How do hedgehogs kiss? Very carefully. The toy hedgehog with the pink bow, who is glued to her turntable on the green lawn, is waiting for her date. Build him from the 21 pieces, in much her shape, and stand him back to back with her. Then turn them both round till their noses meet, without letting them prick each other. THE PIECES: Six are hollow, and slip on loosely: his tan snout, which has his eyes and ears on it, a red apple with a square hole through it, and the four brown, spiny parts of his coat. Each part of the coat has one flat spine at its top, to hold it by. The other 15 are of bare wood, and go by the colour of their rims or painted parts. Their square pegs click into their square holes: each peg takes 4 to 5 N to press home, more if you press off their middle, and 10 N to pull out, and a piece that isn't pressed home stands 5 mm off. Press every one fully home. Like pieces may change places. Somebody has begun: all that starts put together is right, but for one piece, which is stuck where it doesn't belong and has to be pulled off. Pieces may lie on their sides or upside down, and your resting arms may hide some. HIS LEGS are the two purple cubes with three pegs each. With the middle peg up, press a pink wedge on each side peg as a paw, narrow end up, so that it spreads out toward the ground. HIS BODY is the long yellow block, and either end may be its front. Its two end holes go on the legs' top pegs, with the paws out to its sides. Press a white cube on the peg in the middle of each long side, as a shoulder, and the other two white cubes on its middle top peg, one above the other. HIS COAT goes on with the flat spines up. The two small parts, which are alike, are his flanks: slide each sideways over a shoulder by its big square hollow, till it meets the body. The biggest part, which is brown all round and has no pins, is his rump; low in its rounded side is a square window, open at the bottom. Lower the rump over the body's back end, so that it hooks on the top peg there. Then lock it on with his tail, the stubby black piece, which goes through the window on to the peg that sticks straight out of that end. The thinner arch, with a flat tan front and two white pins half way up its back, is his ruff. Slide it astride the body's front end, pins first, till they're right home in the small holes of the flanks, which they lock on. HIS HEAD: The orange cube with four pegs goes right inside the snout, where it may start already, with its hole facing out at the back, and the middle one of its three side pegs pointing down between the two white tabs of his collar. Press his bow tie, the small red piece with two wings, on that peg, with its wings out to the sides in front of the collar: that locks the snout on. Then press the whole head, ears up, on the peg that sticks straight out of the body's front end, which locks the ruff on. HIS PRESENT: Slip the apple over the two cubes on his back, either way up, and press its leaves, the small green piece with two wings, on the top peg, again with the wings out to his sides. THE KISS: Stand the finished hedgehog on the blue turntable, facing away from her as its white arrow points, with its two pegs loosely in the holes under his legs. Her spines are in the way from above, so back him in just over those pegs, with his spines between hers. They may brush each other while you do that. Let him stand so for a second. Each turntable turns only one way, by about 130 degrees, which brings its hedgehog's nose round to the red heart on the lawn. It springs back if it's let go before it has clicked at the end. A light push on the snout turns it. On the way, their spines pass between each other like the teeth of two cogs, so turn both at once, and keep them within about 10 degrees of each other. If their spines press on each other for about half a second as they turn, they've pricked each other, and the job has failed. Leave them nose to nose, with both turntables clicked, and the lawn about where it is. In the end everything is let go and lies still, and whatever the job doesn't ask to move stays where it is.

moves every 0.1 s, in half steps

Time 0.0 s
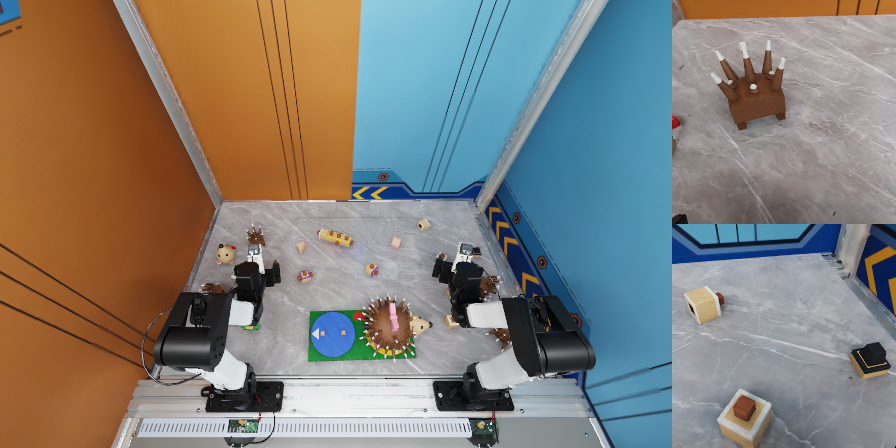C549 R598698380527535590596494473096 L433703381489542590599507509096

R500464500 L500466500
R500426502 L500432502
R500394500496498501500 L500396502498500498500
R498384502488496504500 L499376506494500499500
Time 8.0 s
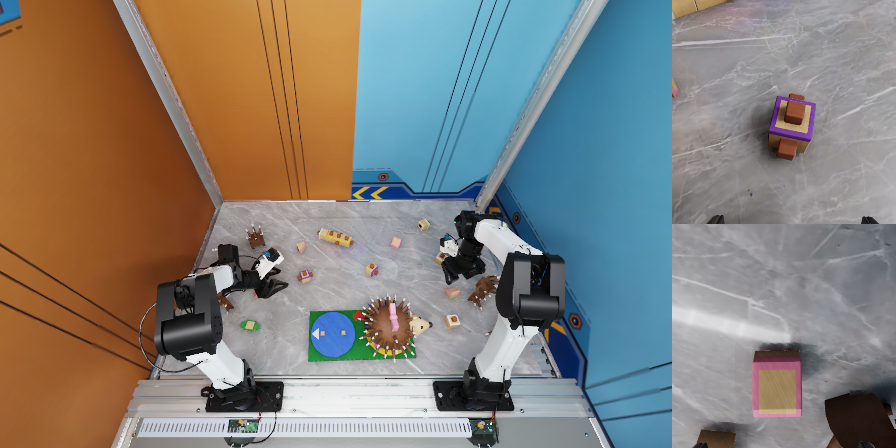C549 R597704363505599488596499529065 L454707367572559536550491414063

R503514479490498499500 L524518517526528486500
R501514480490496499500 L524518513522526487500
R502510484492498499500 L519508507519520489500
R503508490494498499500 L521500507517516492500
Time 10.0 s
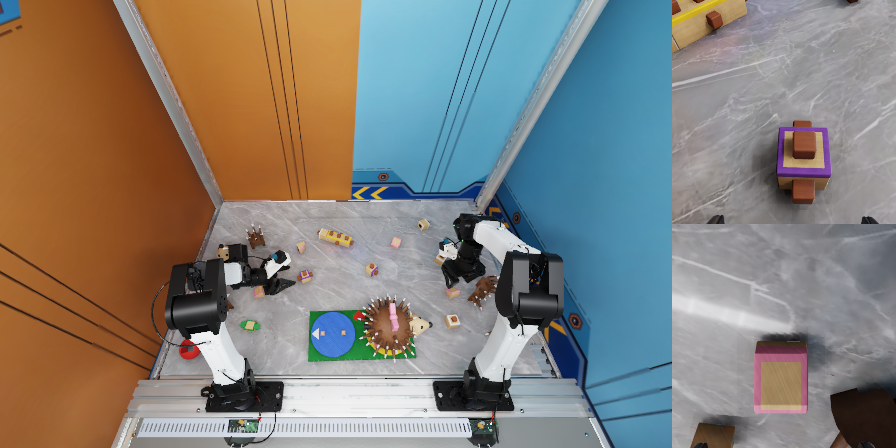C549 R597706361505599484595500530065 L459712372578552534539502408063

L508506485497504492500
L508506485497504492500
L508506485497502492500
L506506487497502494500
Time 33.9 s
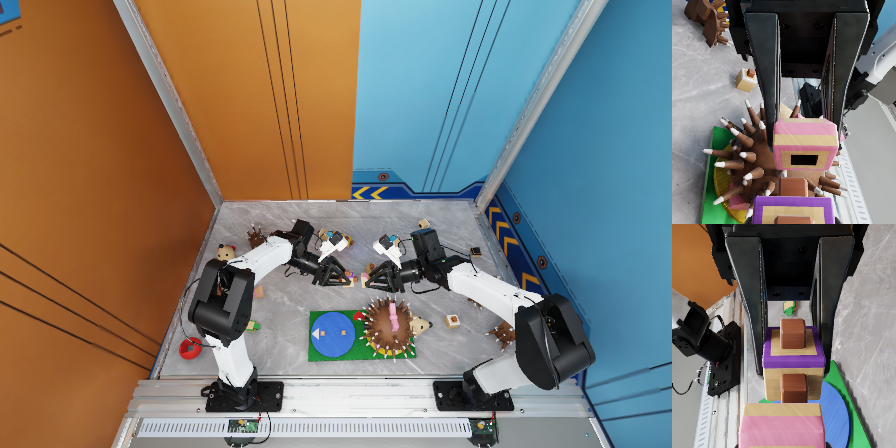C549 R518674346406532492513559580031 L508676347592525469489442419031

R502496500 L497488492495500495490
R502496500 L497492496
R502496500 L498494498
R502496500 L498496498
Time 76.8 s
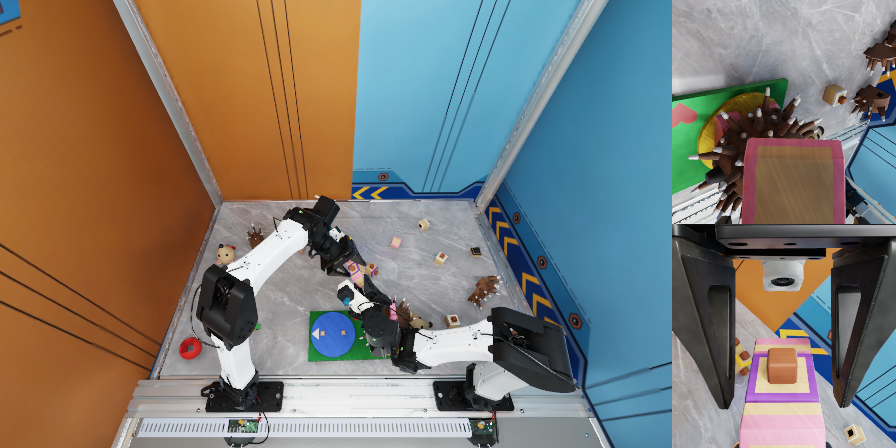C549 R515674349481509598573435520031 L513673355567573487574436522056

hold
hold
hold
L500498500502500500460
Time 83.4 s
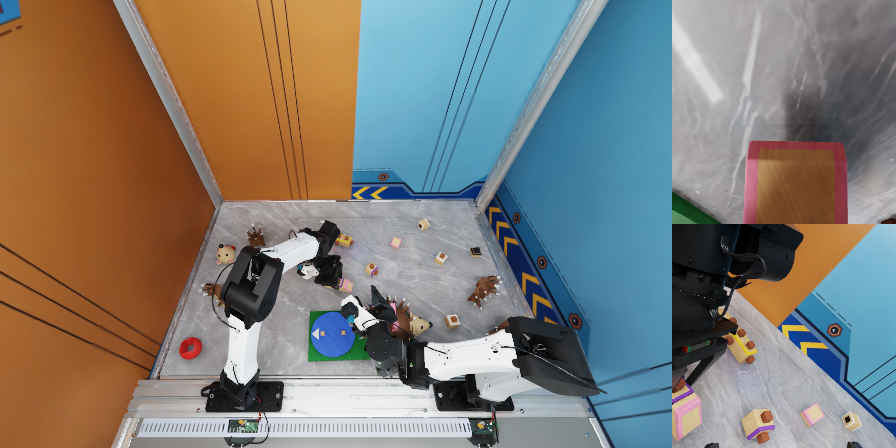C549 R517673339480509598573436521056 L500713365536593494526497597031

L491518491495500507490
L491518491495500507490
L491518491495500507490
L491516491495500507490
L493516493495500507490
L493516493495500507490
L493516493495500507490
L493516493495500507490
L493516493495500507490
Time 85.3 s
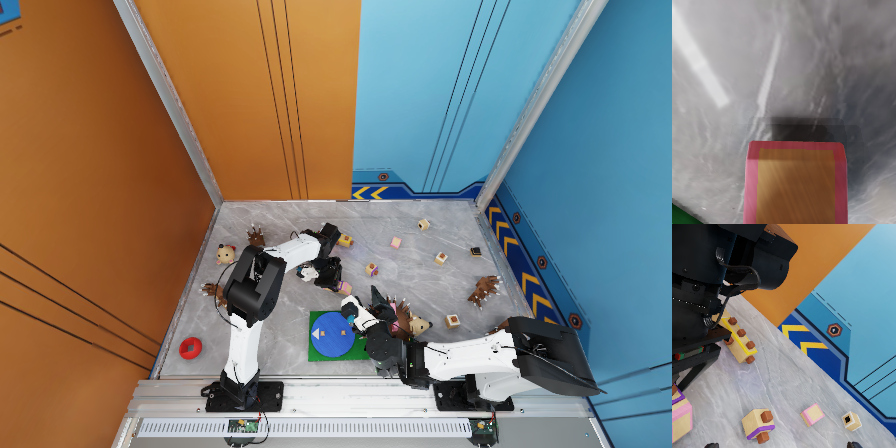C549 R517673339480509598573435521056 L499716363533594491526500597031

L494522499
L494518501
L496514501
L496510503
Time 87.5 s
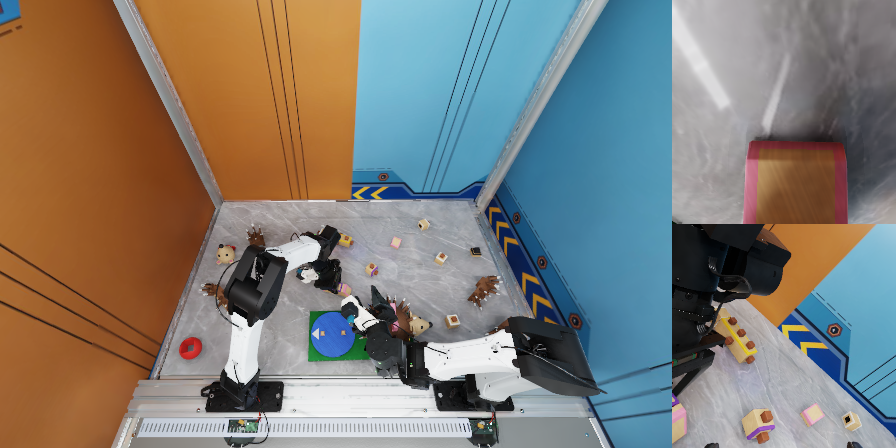C549 R517673339480509598573435521056 L499719363533594491526500597032

L496502501500500500526
L496502501500500500522
L496502501
L496502501
L496502501
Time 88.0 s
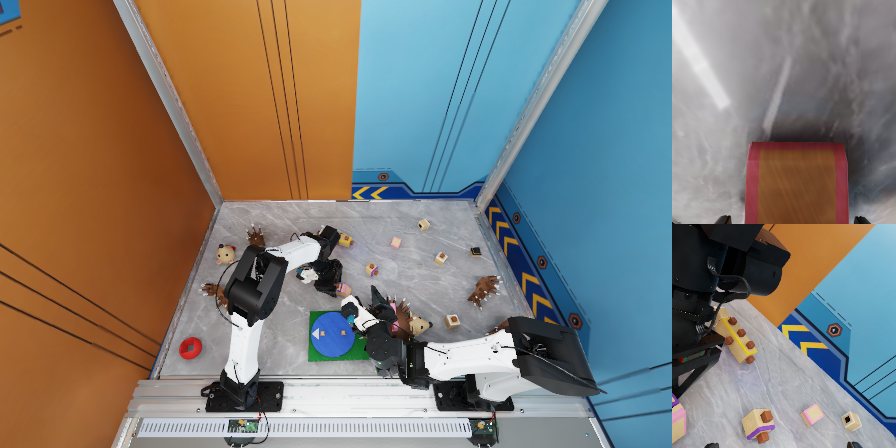C549 R517673339480509598573435521056 L498719363533594491526500597056

R506506513492500499500 L492472501
R512510527482500500500 L486442504502502498500
R515512534474498502500 L487418506
R510512543464494503500 L487392508510512503500
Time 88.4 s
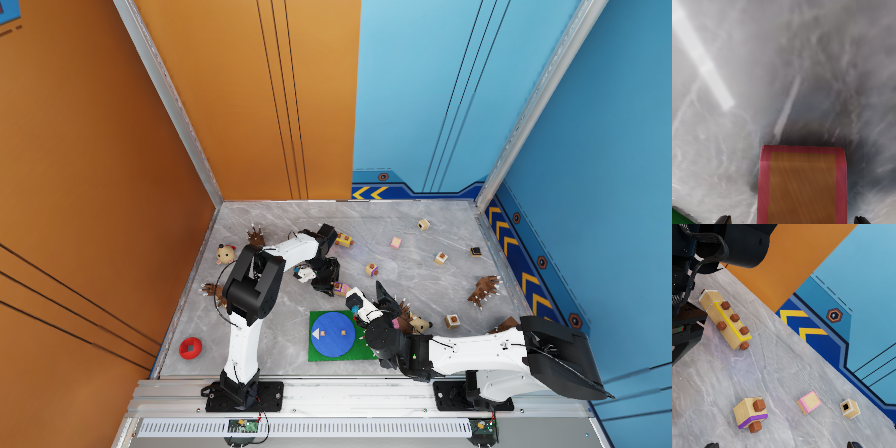C549 R521674344483516597574437523056 L496716363532594489526502597056

R507518550454490502500 L487374508519520507500
R509530553448488501500 L483376508524528517500
R511538551443486500500 L475386505526534525500
R508542545441482500500 L462418519524536531500
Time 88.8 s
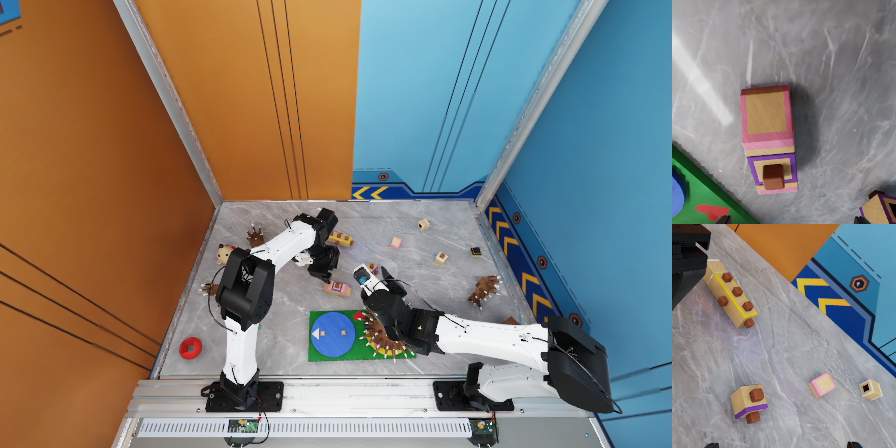C549 R526675354485533593575443533056 L494702367527596496534494594056

R506540542440482502500 L452442531525536535500
R504538542440480502500 L444468546525536535500
R499540540438480502500 L443488554525538537500
R501548538437480500500 L440500563525538537500
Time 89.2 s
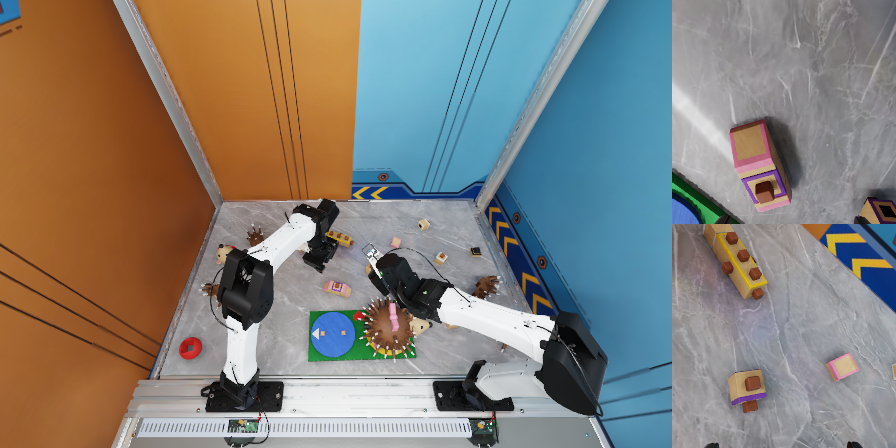C549 R532679366483559579576457549056 L488696374511599506553489584056

R501548536437480500500 L439500569525538539500
R502548532437480500505 L439492575529538536500
R500550530438478502505 L444484580531540536500
R496560519438478502500 L445484582533540534505
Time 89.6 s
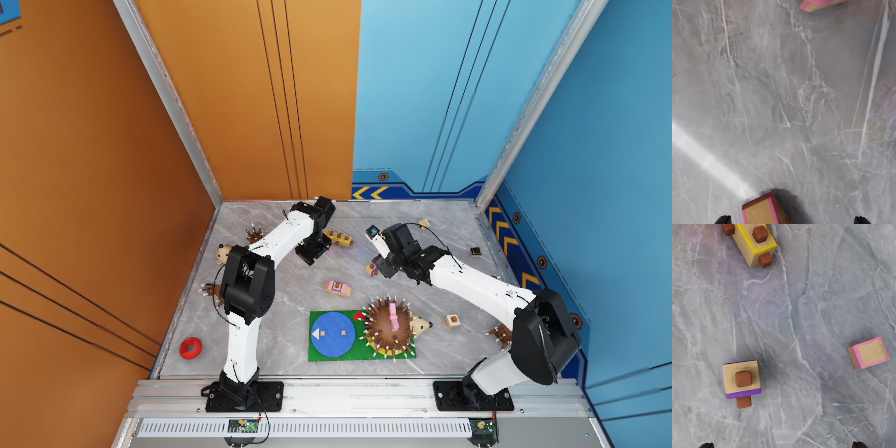C549 R536685376481578560575472560060 L479698382496599515569492572057

R493570509438480502500 L447484586533540534505
R481580496438480504500 L449490588535540534500
R476578489442480506500 L453498585533538534500
R476558483456484506500 L466502565526528527500
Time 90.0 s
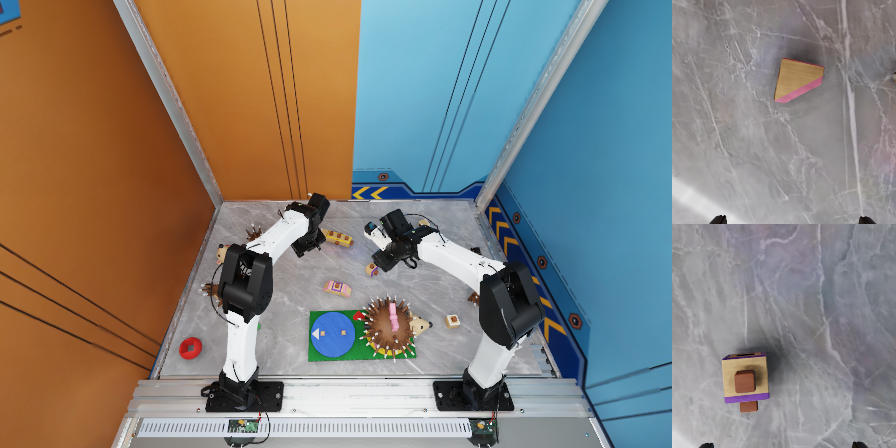C549 R536697380479591536573490568060 L471698392487595529582494557060

R477542483471486506500 L477512552524526525500
R476530487481488507500 L486520544523524523500
R477526495487490508500 L489524538523522521500
R478524501491492507500 L493510539523518517500
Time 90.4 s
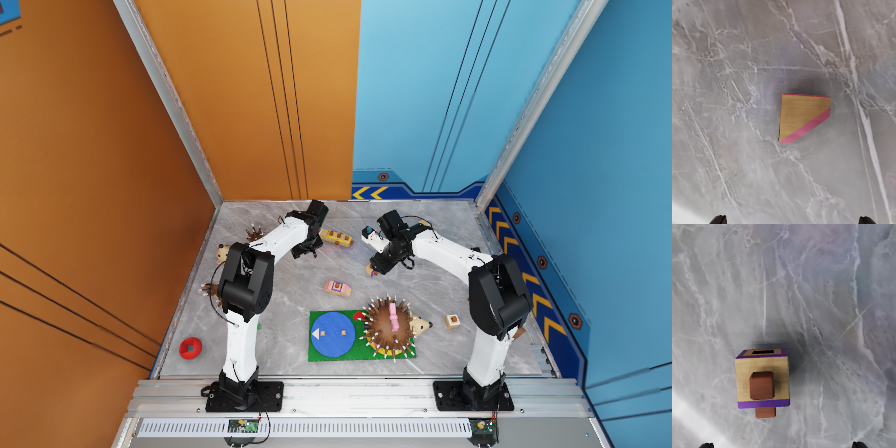C549 R534702379478593528571496570060 L468704394482592534588500548060

R484516498493494505500 L497498541522512511500
R486508498495494505500 L501492540519508507500
R487504496494494503500 L501496534517504506500
R487504494494494503500 L498502529513502504500
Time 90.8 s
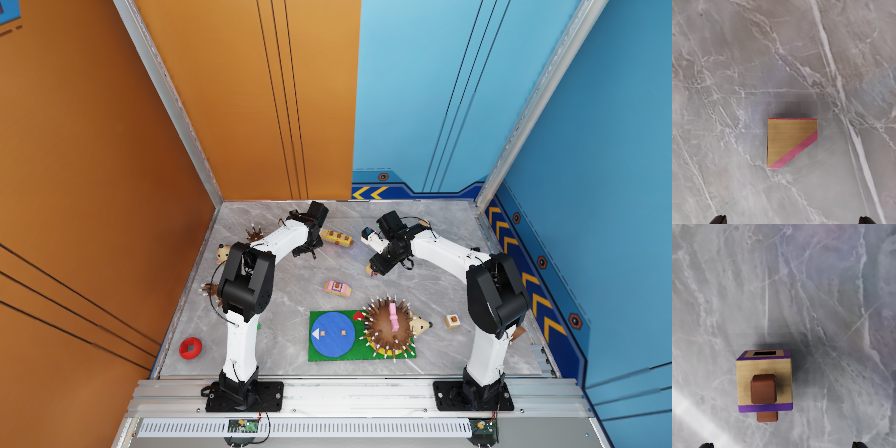C549 R534703379477594527571497570060 L468706398481589541590500543060

R489504491494494503500 L495510525511502505500
R488504489494494503500 L493510523509502505500
R488504489494494503500 L493504521509500505500
R488504489494494503500 L494498519508500503500
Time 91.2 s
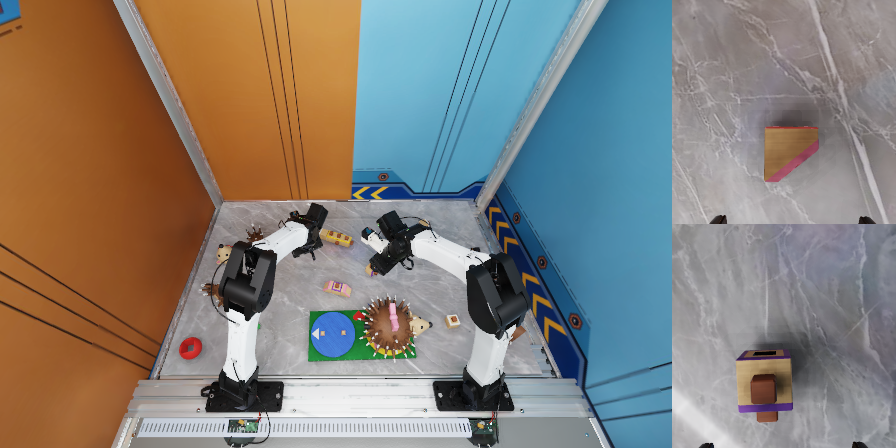C549 R534703379477594527571497570060 L467708399481589542591500542060

R488504489494494503500 L496494517508500503500
R488504489494494503500 L498494514508500503500
R491504491494496501500 L498492514506498503500
R493504493494496501500 L498492512506498503500
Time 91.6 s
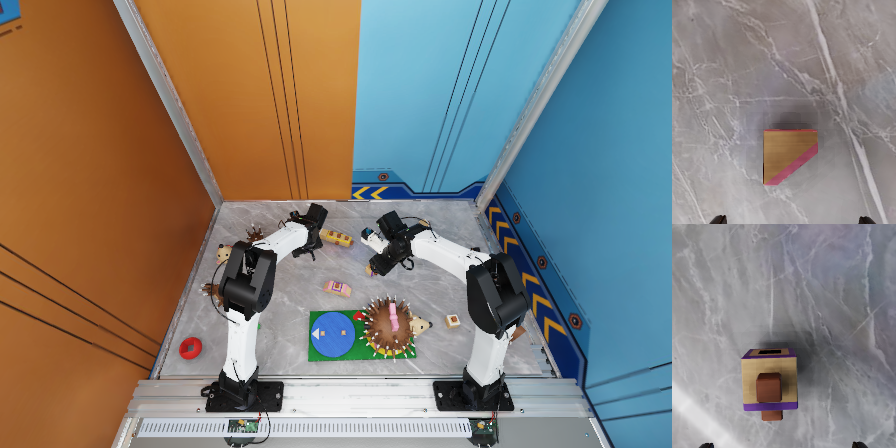C549 R534703378477594525571498571060 L467708399481589542591500542060

R495502497 L498492514506498503500
R494502499 L498490514506498503500
R494500501 L498490514506498503500
R494500503 L498490514506498503500
R494500503 L498488514508498503500
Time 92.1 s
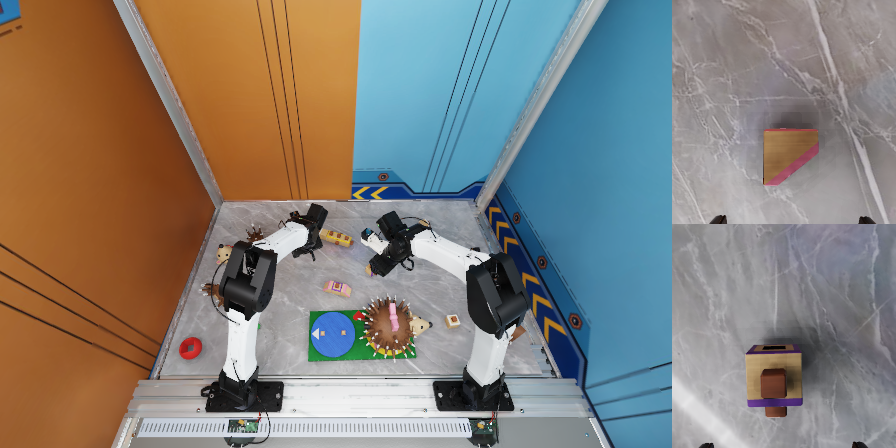C549 R534703378477594524570499571060 L467709399480589542591500542060

R494500503 L498488514508498503500
R496502503 L500490514506498501500
R496500503 L500490512506500501500
R496500503 L502490512506500501500
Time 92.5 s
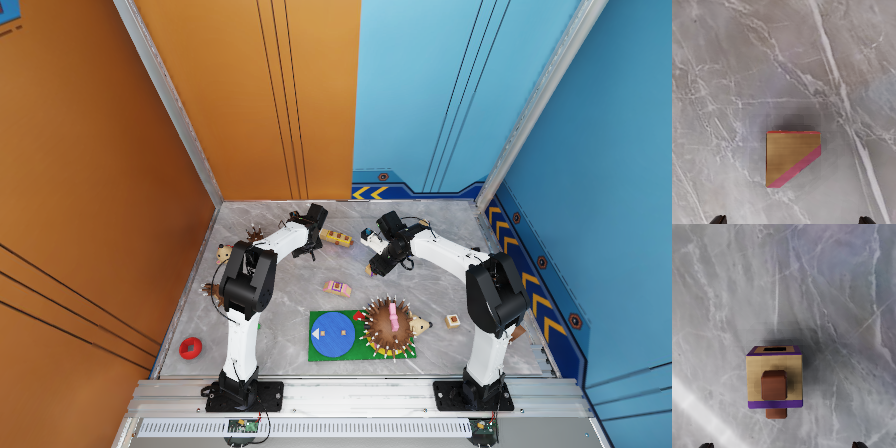C549 R534703378476594524570499571060 L467709400480588542591501542060

R496500503 L500490512506500501500
R496500503 L500490512506500501500
L502490512506500501500
L502490512506500501500
R487520506 L495508523506498501500
R481536509500496502500 L490522532508498501500
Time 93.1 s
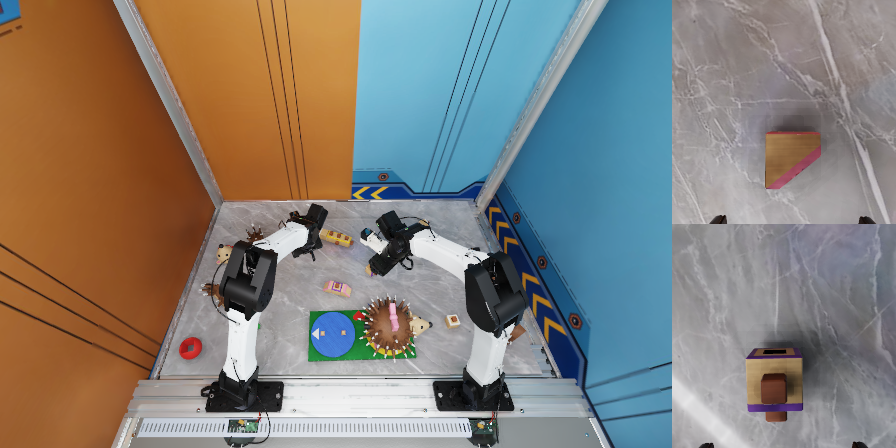C549 R533705378477594523570500572060 L467710400480588542591501542060

R477546511 L487532538508498501500
R475542511 L487528538508500501500
R479532509 L492516533508500501500
R483528506 L498510529508502501500
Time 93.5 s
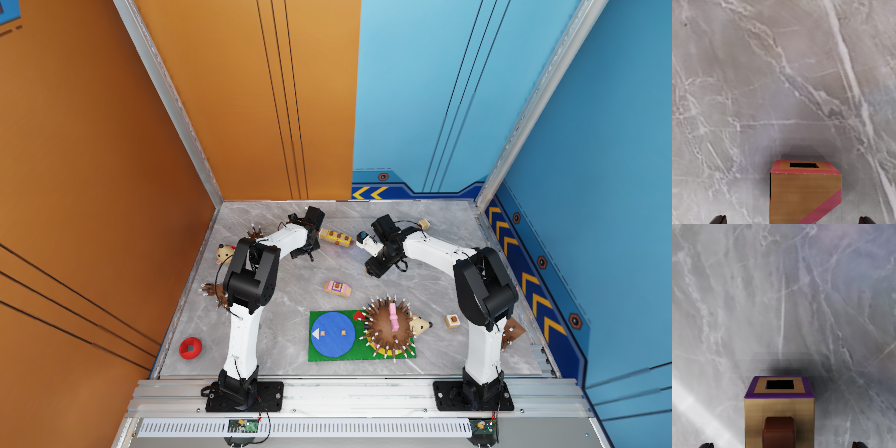C549 R530710380476594523569500573060 L464716403478588542590502543060

R487526506 L500506528508502499500
R490528503 L500504528508500499500
R492528501 L500504526508500499500
R492528501 L502504528508500499500
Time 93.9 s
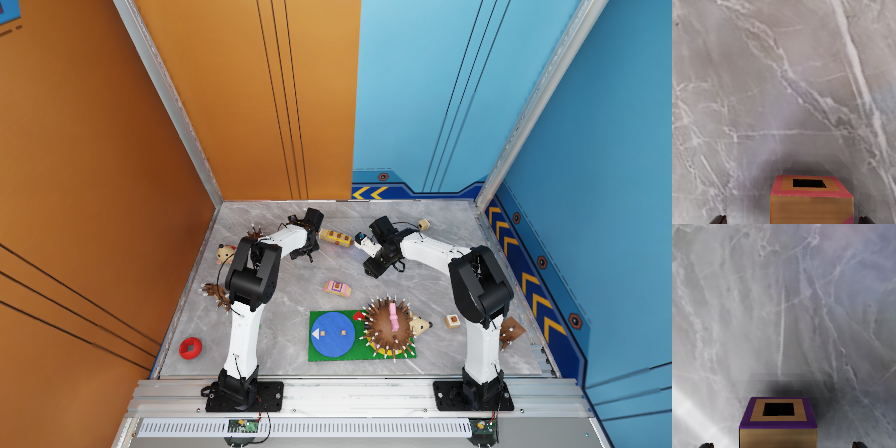C549 R529713381475594524568500573060 L463719404478588541590502543060

R492528499 L502500530510500499500
R494524497 L504496528510500499500
R497520494 L503490526510500499500
R499514494 L505486524510502499500
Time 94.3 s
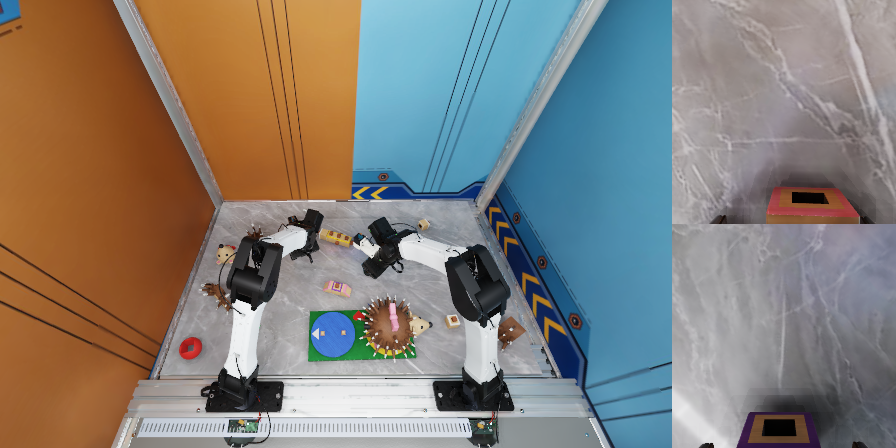C549 R528715382475594524568500573060 L463721405478588541590502543060

R499514494 L505484522510502499500
R501514492 L505486522508500499500
R501514492 L505486520508500499500
R501514492 L503486520508500499500
R501514492 L502486518508500499500
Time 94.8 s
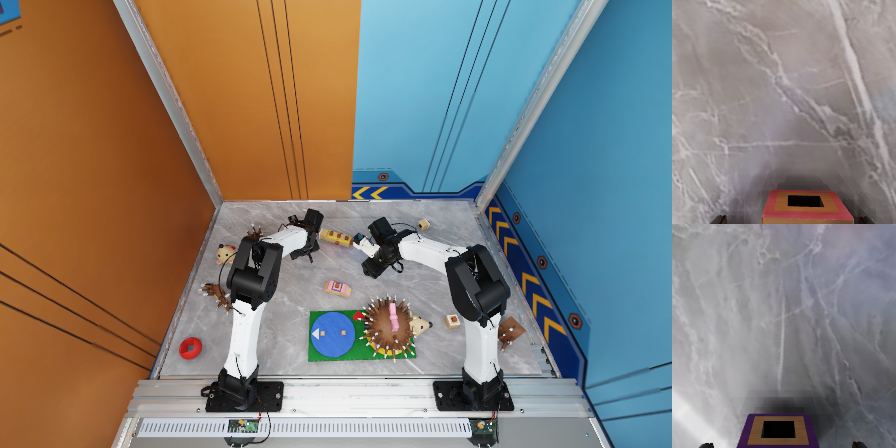C549 R528715382475594524568499573060 L463720405478588542590502543060

R501514492 L502486518508500499500
R501512492 L502486518508500499500
R499508496 L504486518508500499500
R498504498 L504486518508500499500
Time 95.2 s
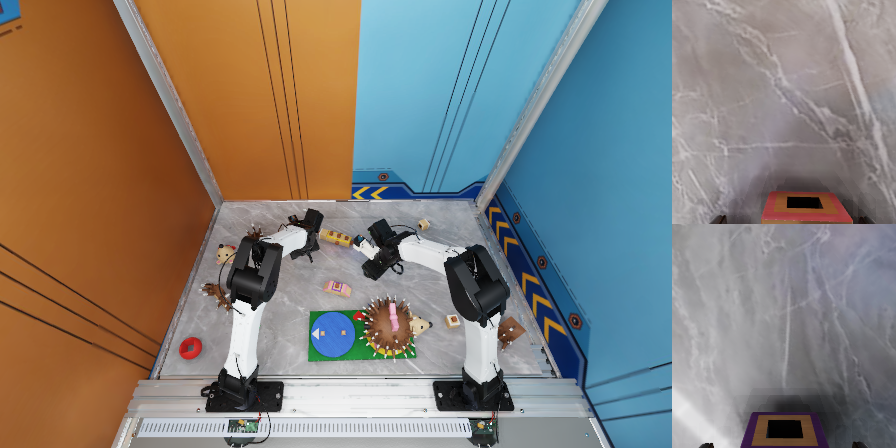C549 R528716381475594523568500573060 L463720406478588542590502543060

L504488516506500499500
L502488516506500499500
L502488516506500499500
L502488514
L502488514
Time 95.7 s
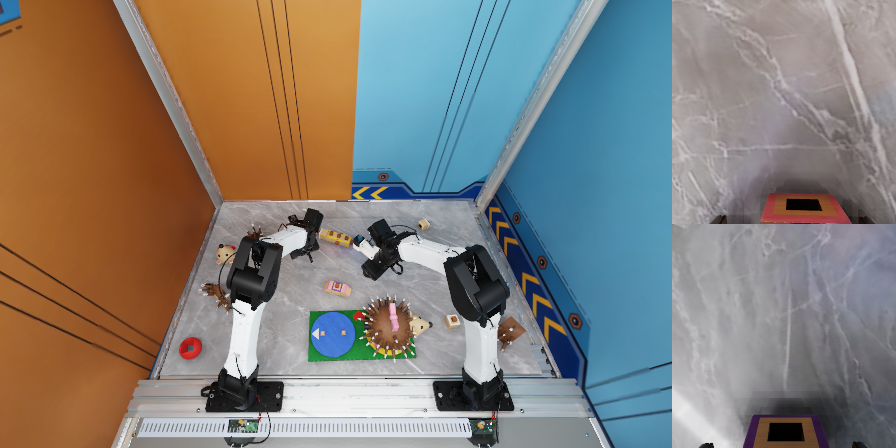C549 R528716381475594524568500573060 L463720406478588543590502543060

L504488514506500499500
L504488514
L504488514
L504488514
L504488514506500499500
L504490514
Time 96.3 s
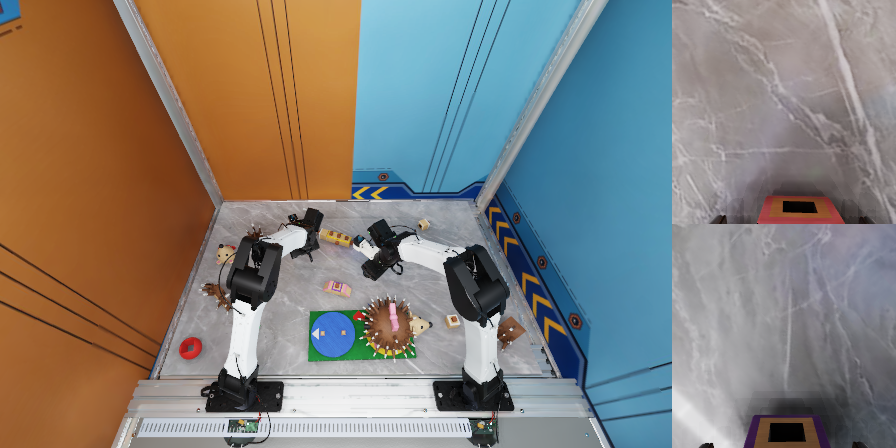C549 R528716381475594523569500573060 L463720407479587544590501543060

L501492510
L501494506
L501496506
L501496506
L501496506
L501496504
L501496504
L501496504
L501498504
L501498504
L501498504
L501498504
L501498504
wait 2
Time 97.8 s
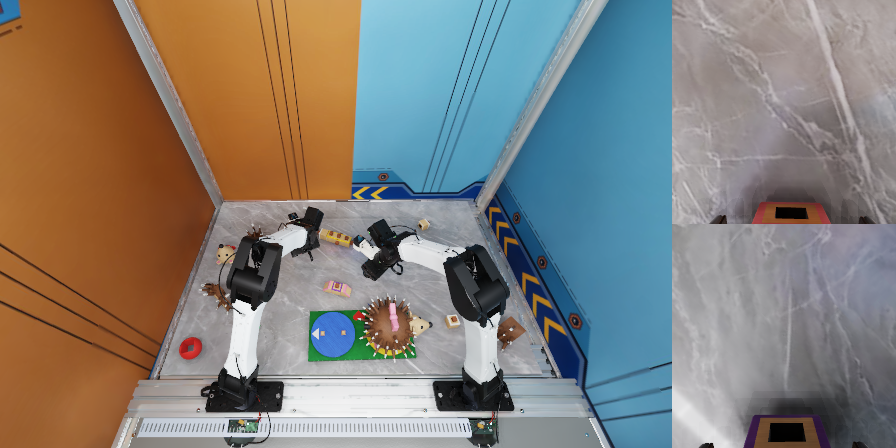C549 R528716381475594523569500573060 L464719408479587545590500543060

hold
hold
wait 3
R502500500500498500460 L500500500500500500460
R502500500500498500460 L500500498500500500460
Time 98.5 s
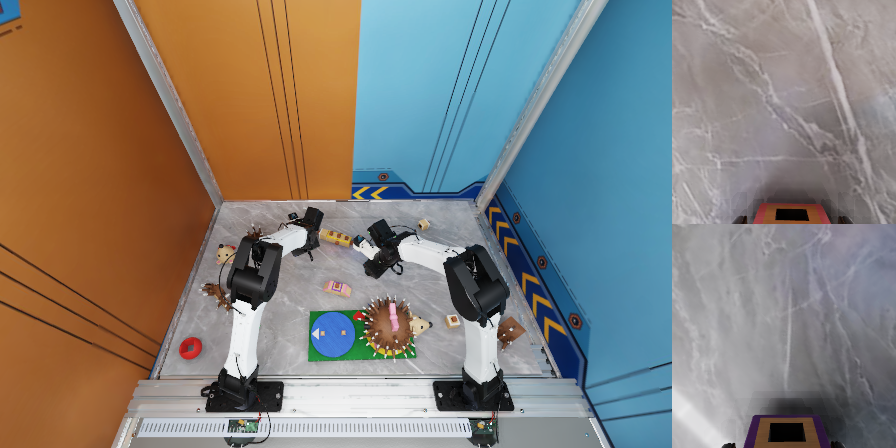C549 R528716381475594523569500573042 L463719408479587545590500543042

R502500500500498500460 L500500498500500500460
R500500500500498500470 L500500500500500500470
R500500500500498500470 L500500498500500500470
R500500500500498500470 L500500498500500500470
R502460500500500500490 L503464494497502496490
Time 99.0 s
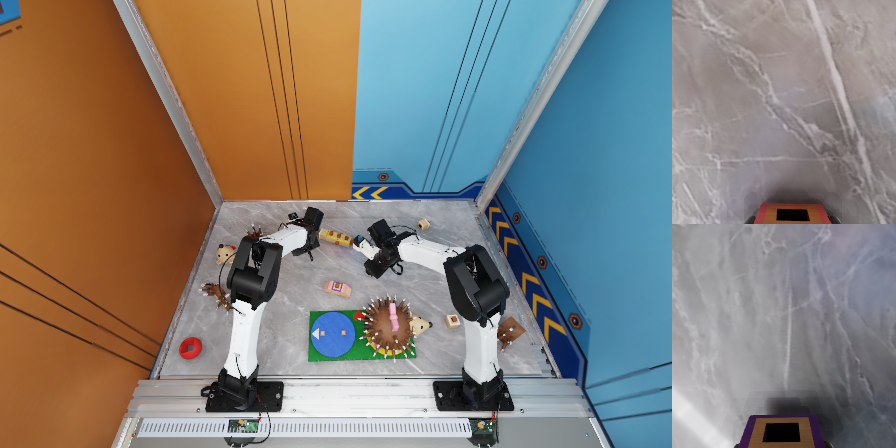C549 R528716381475594523569500573031 L463719408479587545590500543031

R502420500498502500490 L505428489495504495490
R504406499485510506490 L514410470494516483490
R501398504475518511490 L522402453494528471490
R499412494464522517490 L531410427493536465490
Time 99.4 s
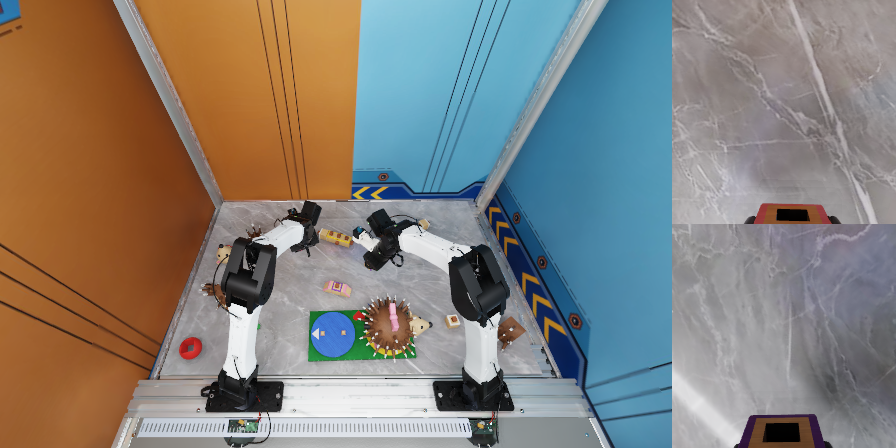C549 R527708382475595520570504572031 L465712406484588544592498538031

R506440483452526517490 L537428414493540461490
R508468467441526514490 L548452407491544461490
R502478453437526513490 L554466406490546459490
R496470444439526514490 L556464408494546458490
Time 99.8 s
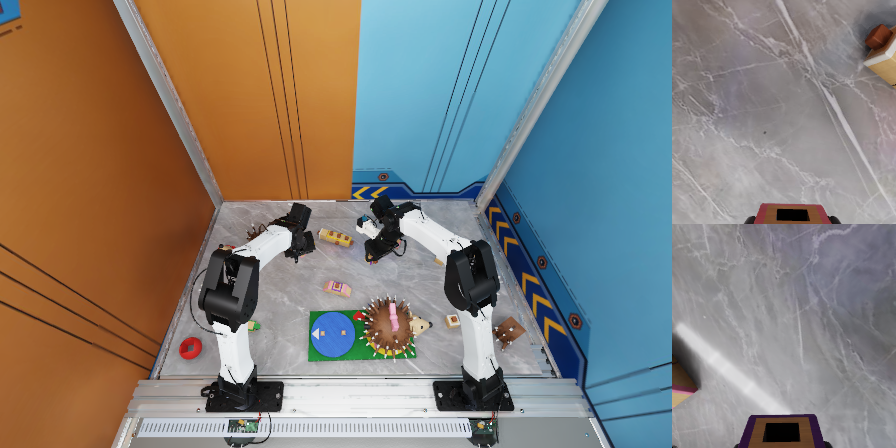C549 R527700382469595502578524558031 L469704392508591540596483520031

R490458443442526516490 L558456409496544456490
R494460452455522514490 L548454435499534464490
R492464453455522514490 L550452437499534462490
R491466449454524514490 L551456427497536460490
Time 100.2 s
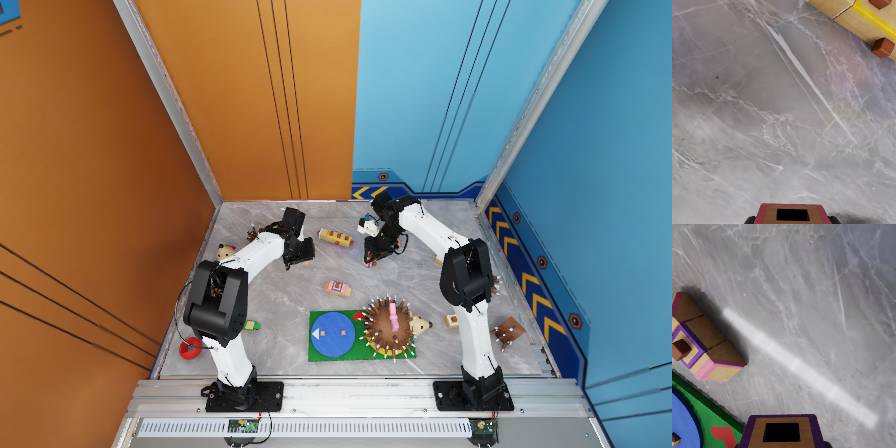C549 R525697377463592487581539544031 L474700383527590535595469505031

R491470461461520513490 L539466430495532466490
R489468461459522514490 L544460423497534464490
R486466457457524514490 L547456415495536462490
R487468465463520513490 L540464422495532466490
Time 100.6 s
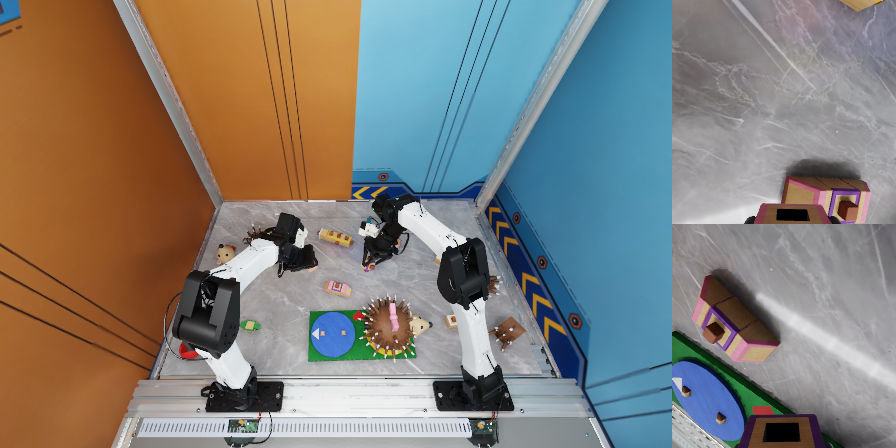C549 R523695372457587476582549529031 L479697374543586528590457493031

R487468461461522513490 L541458418495534464490
R484464460458524516490 L545458411493536461490
R487468465463520513490 L538464420491530467490
R487468463459522514490 L541460412491534465490
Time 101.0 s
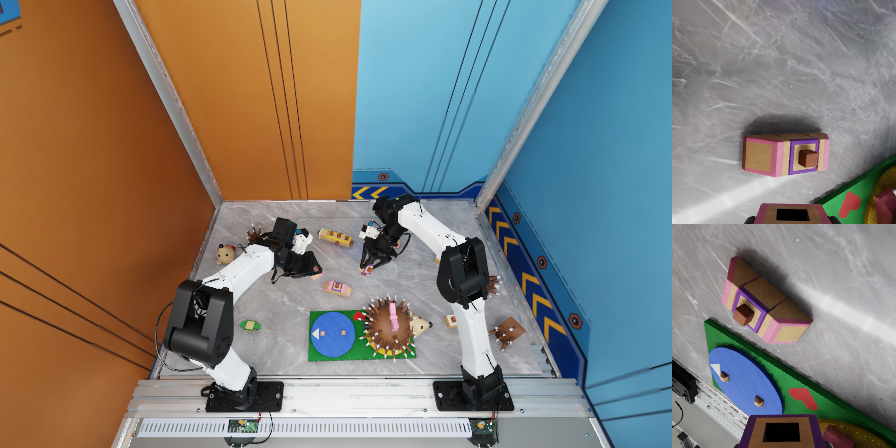C549 R521693368451581467582556515031 L483694365556580519583446483031

R486468459455522514490 L544456405493538461490
R489472463459520514490 L539462412491532465490
R488472459455522514490 L542456406491536463490
R486472454452524515490 L545454401490538459490
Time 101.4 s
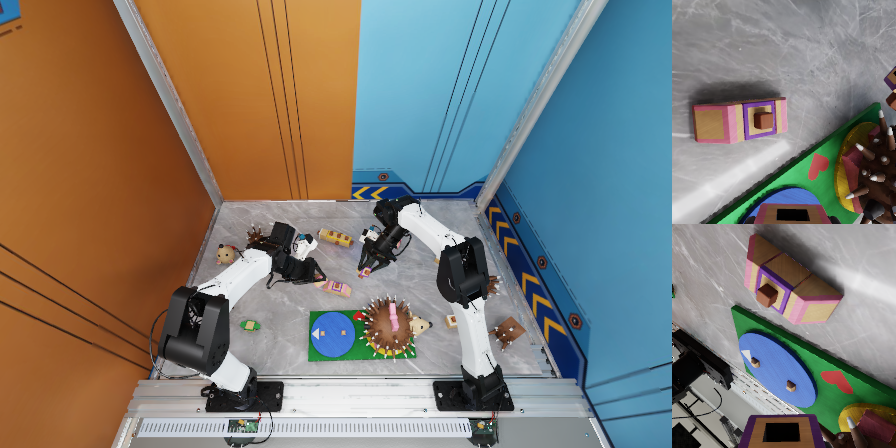C549 R518691364444572460579561499031 L487691356567573509573436474031

R489472461457522512490 L540458410491532465490
R487464461455522514490 L541456404491536461490
R485456462456524516490 L549450399490538459490
R487458465461522513490 L540456410491534463490
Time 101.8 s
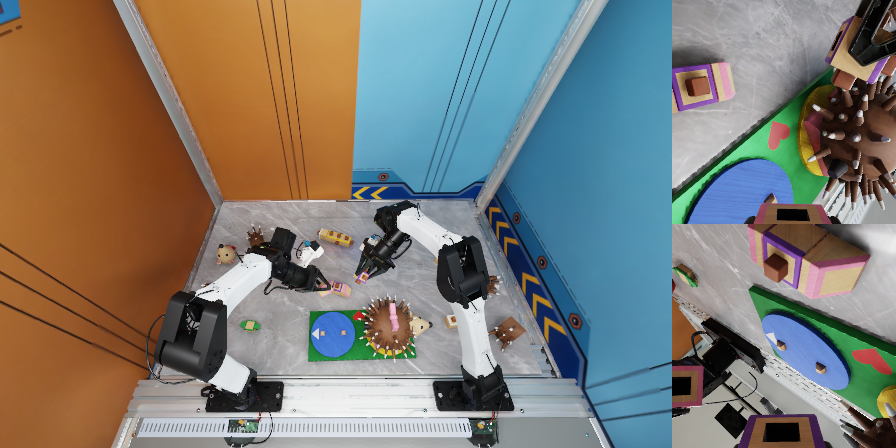C549 R516691360438563454576563483031 L491689348575566499562428467031

R490456469465520513490 L540456422491530465490
R489448475472518514490 L540456436491528467490
R487446476474518516490 L544456438489528465490
R487442476474518516490 L546458439487528465490
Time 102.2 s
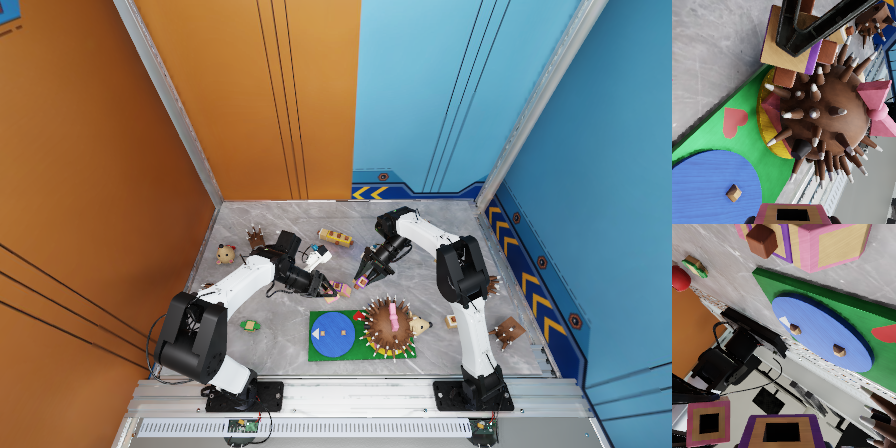C549 R515692355433553449573559466031 L497685341581557487548422461031

R484434472472520518490 L547464461488522469490
R482426470470522520490 L546468482489516475490
R482426470472522520490 L542468496491512479490
R483428476474522520490 L530466498495508480490
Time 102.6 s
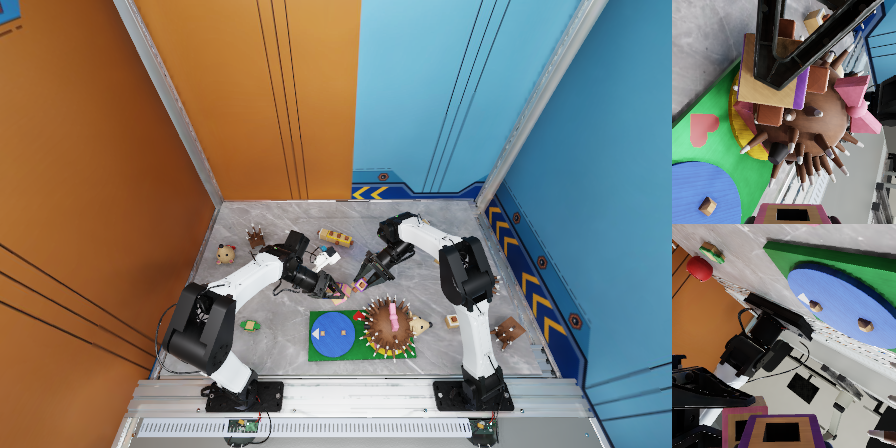C549 R514689351426543448567556451031 L502685340583552480542418460031

R483434480476520519490 L519470493494506483490
R481438482478516519490 L511474488494504487490
R484440484480516517490 L509478489494504487490
R486442486484514514490 L509478489494504487490
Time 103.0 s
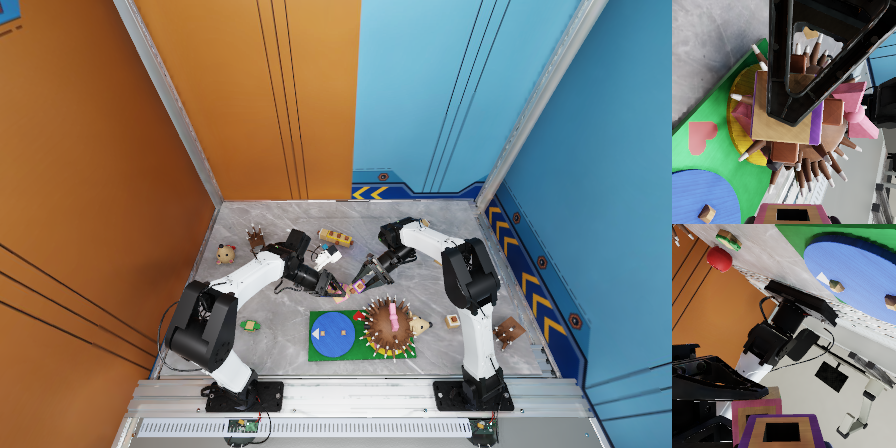C549 R512687348421535450561553441031 L502685341583551480541418460031

R488450489487510512490 L508478487494504487490
R491460495491506511490 L510476486494504487490
R494464497493504509490 L510476485494504487490
R495466497493504509490 L510476485494504487490
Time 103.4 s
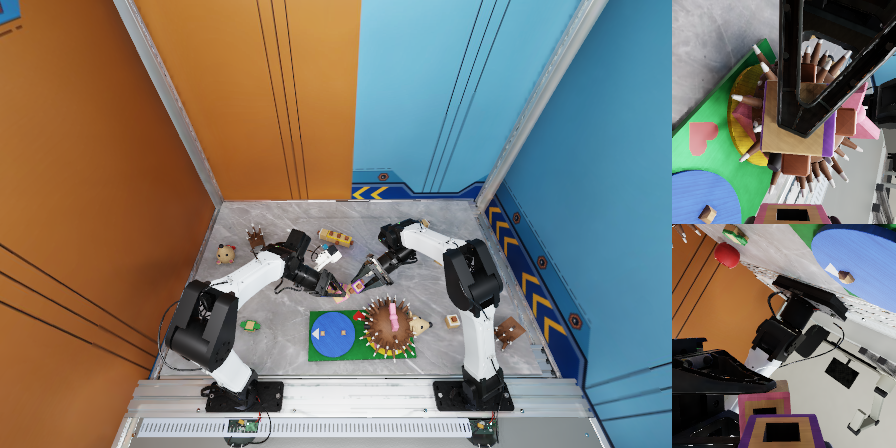C549 R511686348419532451559553438031 L502685341583551480541418460031

R495468497493504507490 L510476485494504487490
R497468496493504507490 L508476485494504487490
R497468496495504507490 L508476485494504487490
R497468494495502507490 L508476485494504489490
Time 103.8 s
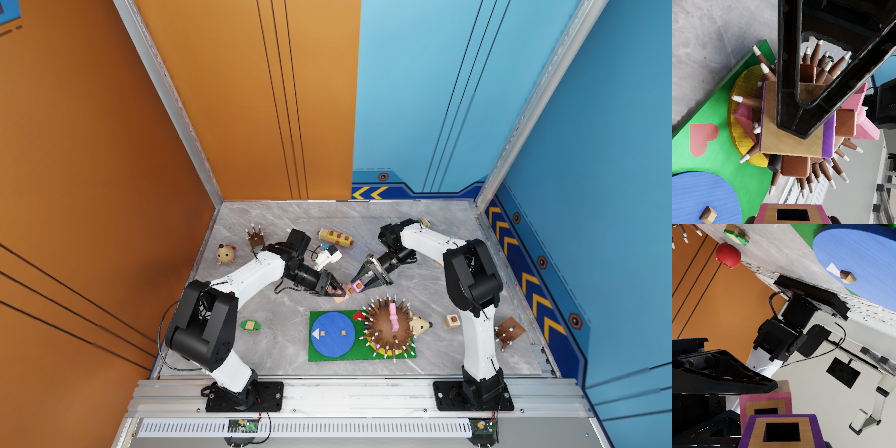C549 R511686348419532451558552438031 L502685341583551480541418459031

R497468494495502507490 L510476483494504487490
R497468494495502507490 L510476483494504489490
R497468494495502507490 L508476485494504489490
R497468494495502507490 L508476483492504489490
R497468494495502507490 L508476485492504489490
R497468494495502507490 L508476483492504489490
R499470494495502507490 L508476483492504489490
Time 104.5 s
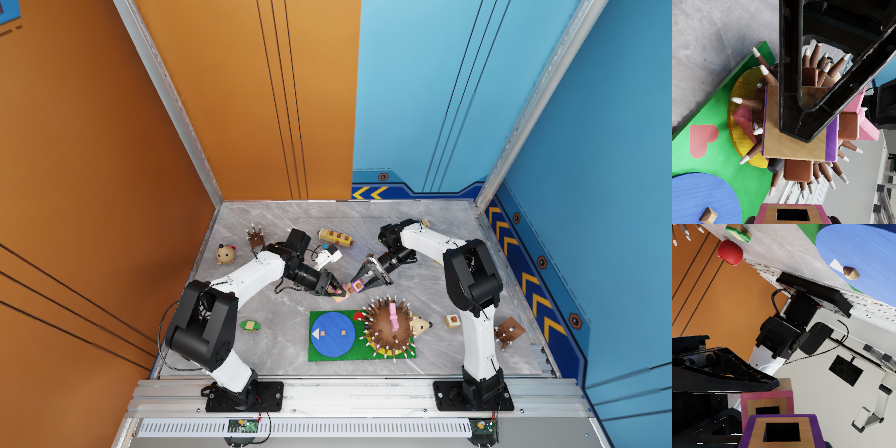C549 R511685348418530451557552437031 L502685341584551480541418459031

R499474496497502506490 L508478483492504489490
R500478498 L508478483492504489490
R500480498 L508478483492504489490
R500482500 L508476483492504489490
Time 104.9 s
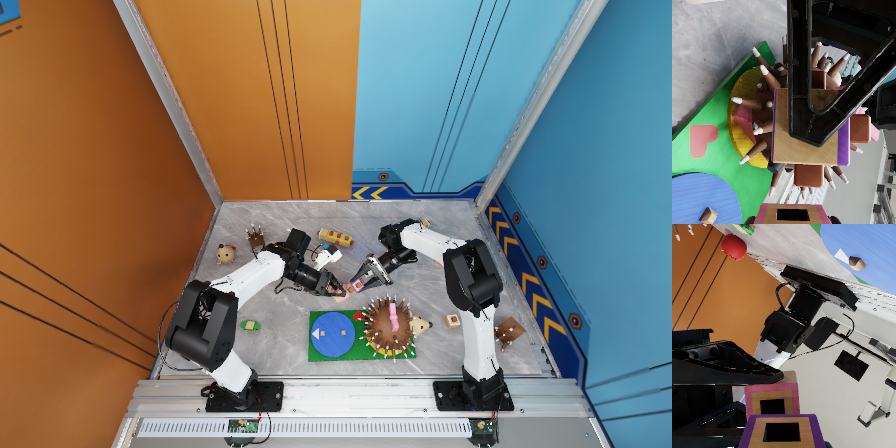C549 R511684348418528451556551435031 L502685341584551480541418459031

R502484500 L508478483492504489490
R502484498 L506478485492504489490
R502484498 L506478485492504489490
R500484500 L506480485492504489490
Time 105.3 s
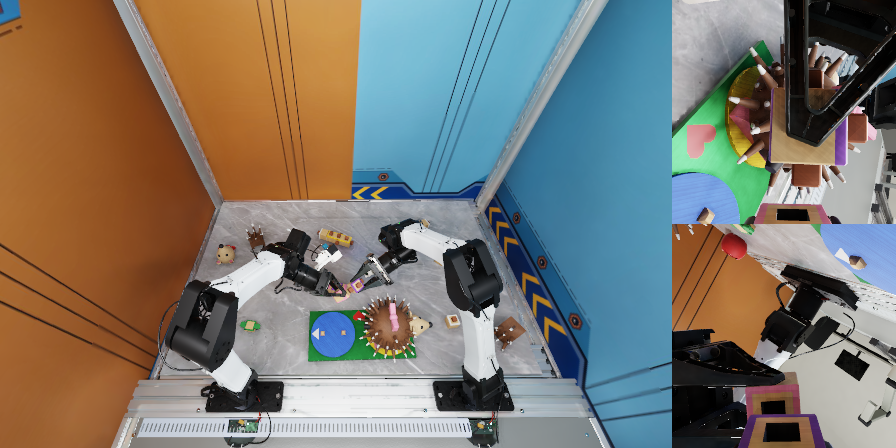C549 R511684348418528451556551435031 L503684341584551480540418459031

R500484500 L506480485492504489490
R502484500 L506480485495504491490
R502484500 L506480485495504491490
R502484500 L506480485495504491490
R500484500 L506482485495502491490
R500484500 L506482485495502491490
R500486500 L506482485495502491490
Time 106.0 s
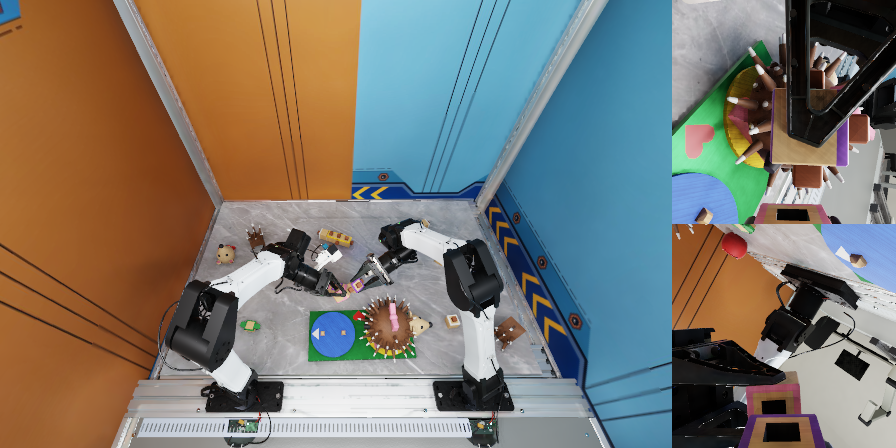C549 R511683347418528451556551435031 L503684341584550480540418460031

R500488500 L504482485495504491490
R500488500 L504482485495504491490
R500488500 L504482487495502491490
R500488500 L502484488495502493490
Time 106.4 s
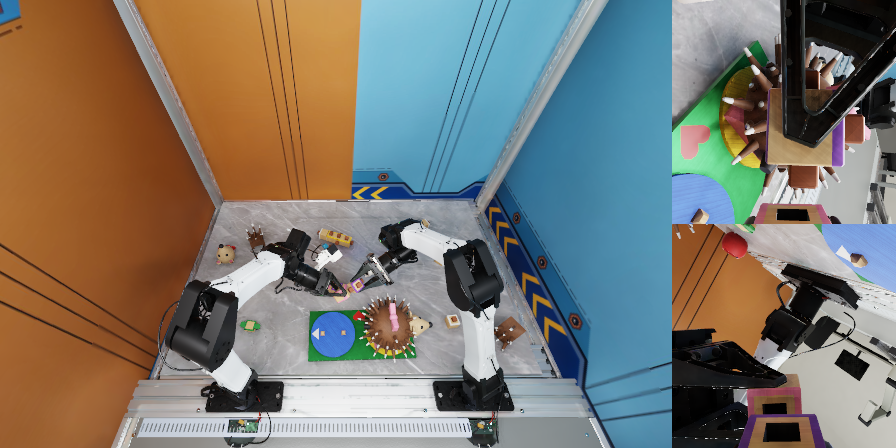C549 R511683347418528451556551435031 L503684341585549479539417460031

R500488500 L502486488495502493490
R500490500 L502486488497502494490
R500494500 L502486488497502494490
L502486488497502494490
